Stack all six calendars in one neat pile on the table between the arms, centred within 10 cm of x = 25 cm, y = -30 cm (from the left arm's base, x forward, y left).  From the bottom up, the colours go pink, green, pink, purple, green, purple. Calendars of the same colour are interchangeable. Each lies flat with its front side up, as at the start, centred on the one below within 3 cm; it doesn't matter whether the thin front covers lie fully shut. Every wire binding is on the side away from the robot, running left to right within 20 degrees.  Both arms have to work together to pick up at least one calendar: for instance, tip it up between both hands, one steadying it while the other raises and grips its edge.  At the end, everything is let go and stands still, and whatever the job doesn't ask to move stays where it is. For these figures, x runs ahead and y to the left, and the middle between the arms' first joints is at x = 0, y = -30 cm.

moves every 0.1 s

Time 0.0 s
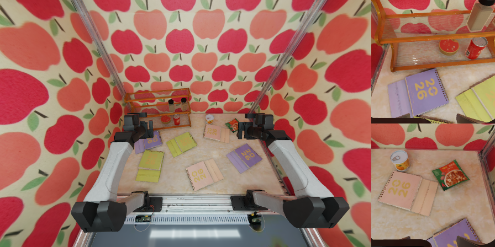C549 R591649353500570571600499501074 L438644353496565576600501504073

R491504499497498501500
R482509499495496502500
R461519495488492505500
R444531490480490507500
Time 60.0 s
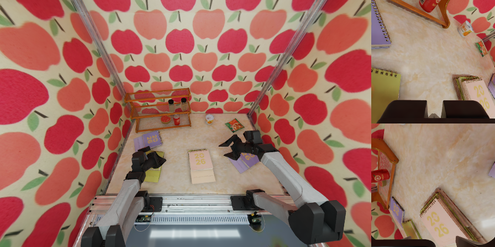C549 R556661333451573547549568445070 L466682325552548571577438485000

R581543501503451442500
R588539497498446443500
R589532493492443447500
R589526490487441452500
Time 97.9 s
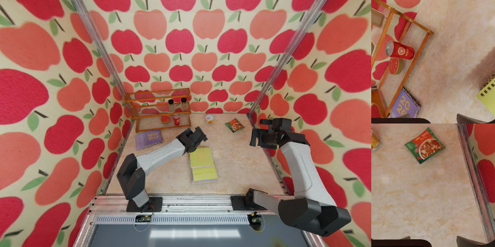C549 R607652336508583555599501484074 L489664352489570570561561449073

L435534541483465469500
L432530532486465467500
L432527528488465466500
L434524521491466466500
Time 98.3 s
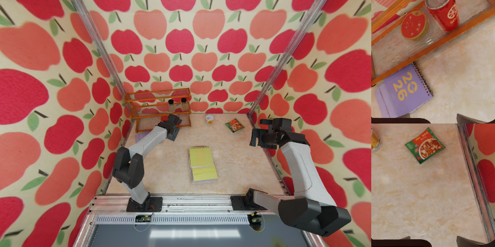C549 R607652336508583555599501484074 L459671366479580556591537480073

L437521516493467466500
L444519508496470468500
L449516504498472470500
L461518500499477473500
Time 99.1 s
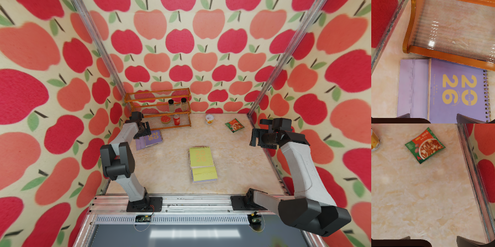C549 R607652336508583555599501484074 L419680369481588544593502536073

L515526500501500489500
L516518501501502491500
L515512502501502492500
L514509502501502492500
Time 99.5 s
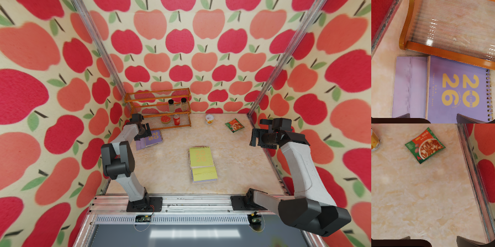C549 R607652336508583555599501484074 L420683369483588544593500537073

L514509501501502492500
L514509500500502493500
L514509499500502493500
L514509498500502493500
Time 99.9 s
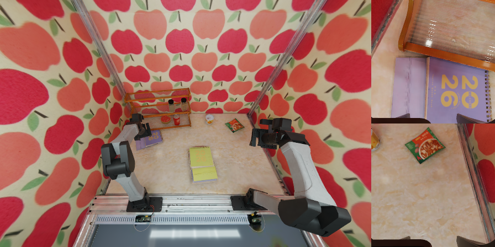C549 R607652336508583555599501484074 L420683370483588545593499537073

L513509498500502493500
L514509498499502493500
L514509497499502493500
L514509497499502493500
L513509497499502493500
L513509497499502493500
L517522496499504493500
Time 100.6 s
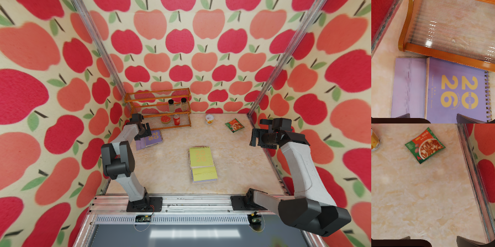C549 R607652336508583555599501484074 L420683370483588545593499537073

L521535495499506493500
L520541495498505493500
L519540497499505493500
L517530502501505493500
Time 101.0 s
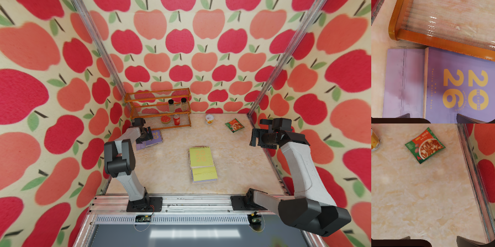C549 R607652336508583555599501484074 L421693368484589542593499537073

L515522504503504493500
L515516504503504494500
L515517502502504494500
L516517495500504494500
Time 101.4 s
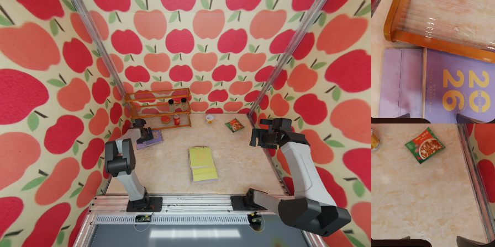C549 R607652336508583555599501484074 L421695369485588545593498536073

L518517488499504494500
L521517477499504494500
L525516467498504494500
L529516457495504493500
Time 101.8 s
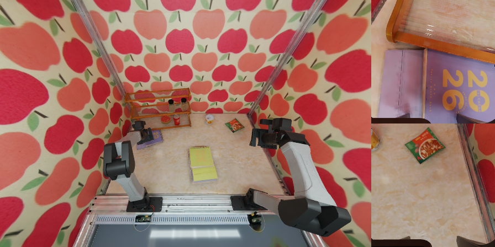C549 R607652336508583555599501484074 L422695368484584551593496536073

L531517449492504493500
L529517451491504493500
L526516456491504493500
L522510465489504493500
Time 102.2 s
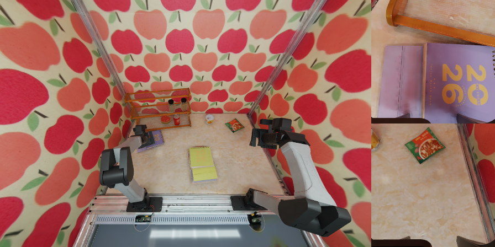C549 R607652336508583555599501484074 L425695361485584552593495535073

L520503471487504492500
L518494475483504491500
L517486479481505490500
L513479495484505490500
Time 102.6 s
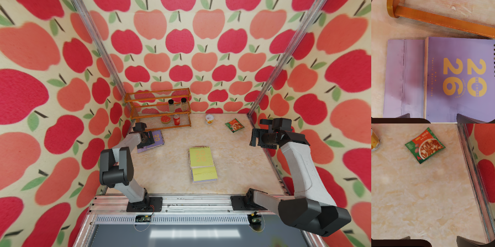C549 R607652336508583555599501484074 L426692357486589543593497536073

L509480503486504490500
L508491505486504490500
L506501505486504490500
L508507497488504490500
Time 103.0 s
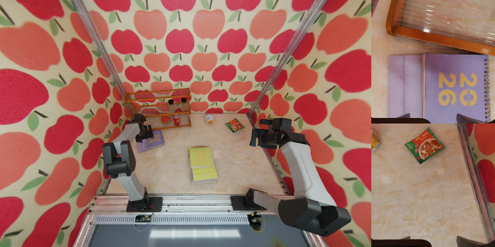C549 R607652336508583555599501484074 L424685365489593535594498534073

L511509491491503491500
L513506487494503492500
L513503491496503492500
L513503494498502493500
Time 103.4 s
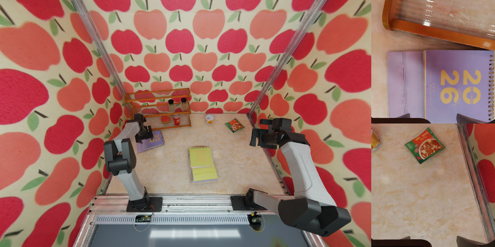C549 R607652336508583555599501484074 L424686364491595530594499533073

L513503495498502493500
L512502497499502493500
L512502497499502493500
L512502497499502493500
L512502497499502493500
L512502497499502493500
L512502498499502493500
L512502498499502493500
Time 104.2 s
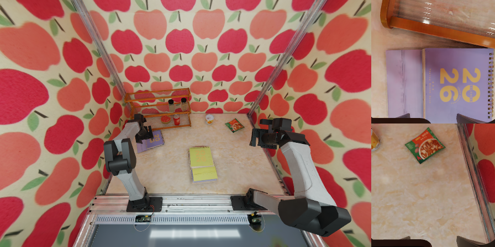C549 R607652336508583555599501484074 L425686363492595529594498533073

L511502498499502494500
L509502499500502495500
L509502499500501495500
L509502499500501495500
L509502499500501495500
L508502499500501495500
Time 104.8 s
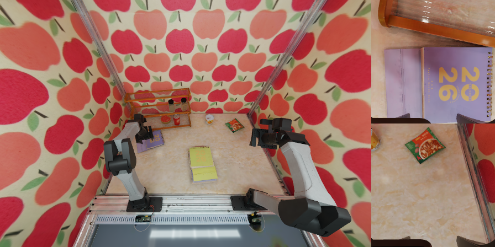C549 R607652336508583555599501484074 L425686363493595529594497533073

L508502499500501495500
L507502499500501496500
L506502499500501496500
L505502498500501497500
